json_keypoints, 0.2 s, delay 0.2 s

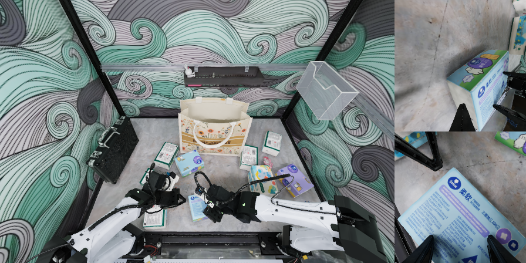R 138 10 67, 24 46 -86, 87 -50 -2, 67. L 160 119 61, 11 -70 -70, -5 -71 70, 0. Camera -58 59 802, 65 0 -76, 0 -100 0
{"right": {"points": [109.0, -45.4, 169.9, 100.0, 31.2, 68.1, 175.8, -12.1, 66.2]}, "left": {"points": [146.1, 203.4, 145.2, 159.3, 112.2, 67.7, 160.2, 126.4, 53.6]}}

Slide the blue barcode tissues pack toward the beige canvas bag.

{"right": {"points": [111.3, -53.8, 178.8, 107.5, 18.7, 73.9, 179.7, -28.5, 74.1]}, "left": {"points": [143.3, 202.0, 141.9, 154.2, 109.1, 66.0, 155.0, 123.0, 51.7]}}
